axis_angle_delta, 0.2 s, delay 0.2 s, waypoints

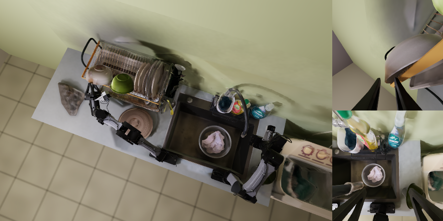R 276 -274 318, 45 1 -89, 0 -100 -1, 92. L 257 783 341, 83 36 43, 51 -18 -84, 32. Camera -6 209 1535, 21 7 -97, 33 -94 0

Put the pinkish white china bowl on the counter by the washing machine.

left position: 0.7 0.9 0.8; rotation: -0.99 -0.07 -0.11 3.5; gripper: 3.2
